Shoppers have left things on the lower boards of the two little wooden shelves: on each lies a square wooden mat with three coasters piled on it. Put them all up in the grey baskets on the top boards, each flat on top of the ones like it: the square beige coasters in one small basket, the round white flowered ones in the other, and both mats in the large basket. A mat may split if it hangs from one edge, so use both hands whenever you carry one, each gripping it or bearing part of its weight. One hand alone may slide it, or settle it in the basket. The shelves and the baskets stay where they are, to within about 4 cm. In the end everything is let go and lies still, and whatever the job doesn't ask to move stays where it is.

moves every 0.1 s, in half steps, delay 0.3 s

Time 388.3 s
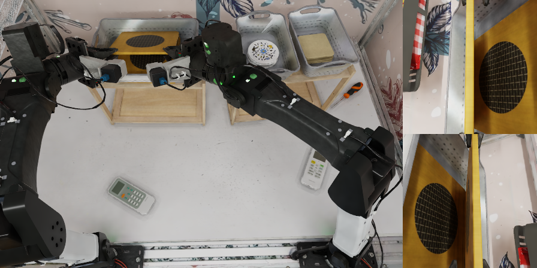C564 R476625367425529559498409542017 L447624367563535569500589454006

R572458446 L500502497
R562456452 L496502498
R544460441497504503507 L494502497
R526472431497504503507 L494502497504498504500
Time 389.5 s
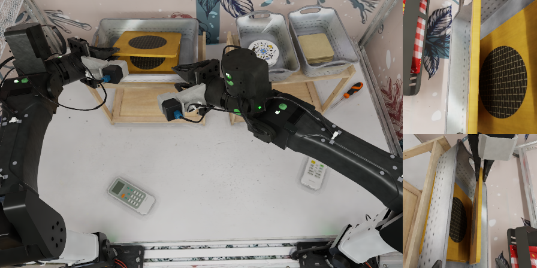C564 R483619345422529556495409541039 L449624367564534568500589455013

R521490500496512504500 L494502497503498506500
R521488500496512504500 L494502497503498506500
R521488500496512504500 L496506496495498518500
R521488500496510504500 L497512494487496533500
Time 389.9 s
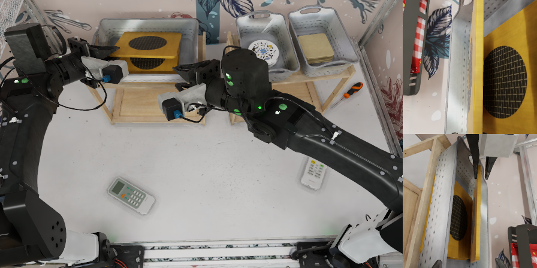C564 R484620345423530557495409541039 L449625367564534568501589455016

R521488500497510506500 L496516496478496544506
R521486500497510506500 L497526497472496550506
R521486500497510506500 L490550495463494552507
R520484501497510506500 L486566491458492554500
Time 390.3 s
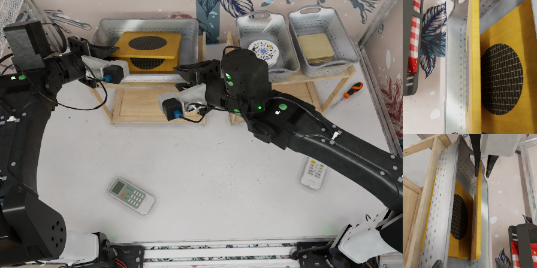C564 R484620345423530557495409541039 L449623367561540568494588453017

R520484501497510506500 L485564484459492553505
R520484501497510506500 L484558479462492553500
R518484500497510506500 L480548472468492539500
R520484501497510506500 L477536472477494526500
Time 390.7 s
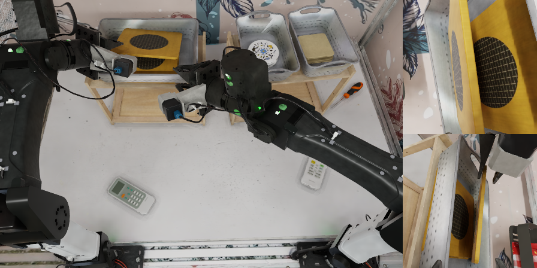C564 R484620345423530557495409541039 L450624368550560563476579444025

R518486500497510506500 L477530472484494515500
R518488500497510506500 L483516478489496512500
R517488498497508506500 L486506478494498508500
R516488499497508506500 L487500477497498508500
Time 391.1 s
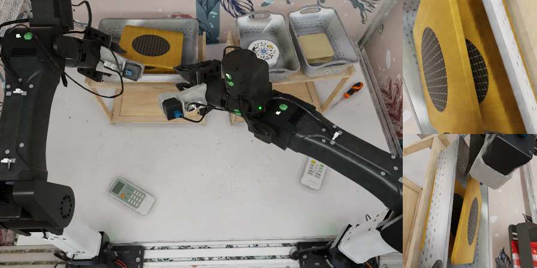C564 R484620345424530557496409542039 L450628365539574555465567434028

R516488499498508504500 L488498478498500507500
R516488499498508504500 L488498481498500507500
R516488499498508504500 L488500484498500507500
R516488499498508504500 L489504488497500506500
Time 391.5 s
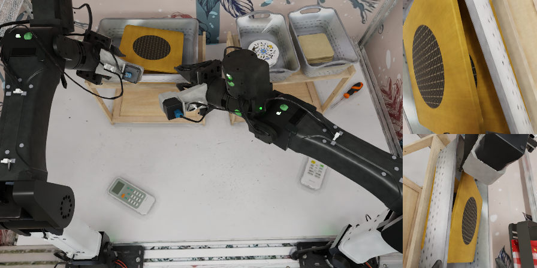C564 R484620345424530558496409542039 L450629363537576554465565432028

R516488499498508504500 L489502488498500507500
R513488499498506504500 L489502488498498507500
R507494499 L489502488498498507500
L489502491500498506500
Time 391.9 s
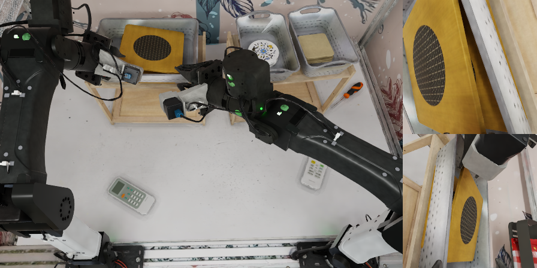C564 R485619345425530558497409542039 L450628362537576553464565432028

R500506500 L491500490
R499506501 L491500490
R499504501 L491502490
R499504501 L489502491
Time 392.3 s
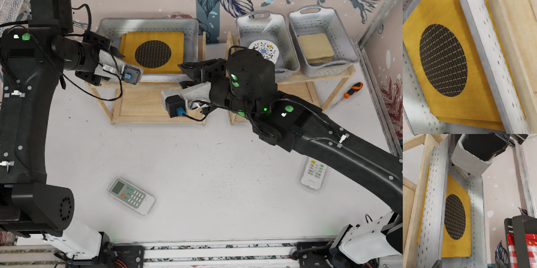C564 R486618345425528560499409542039 L449628362536576553464564432028

R499504501 L490502492
R499504501 L490502492
R499504501 L490502492
R499504501 L490502492
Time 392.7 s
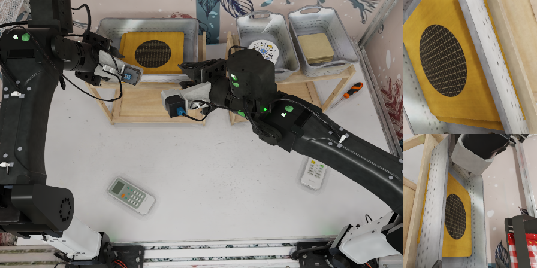C564 R486618345425529560499409542039 L449628362536576553464564432028

R499504501 L490502492
R500504500 L490502492
R500504500 L490502492
L490502492
R499504501 L490502492
L492502494
L494504497
R499504501 L497504497
R499504501 L499504499
L500504497
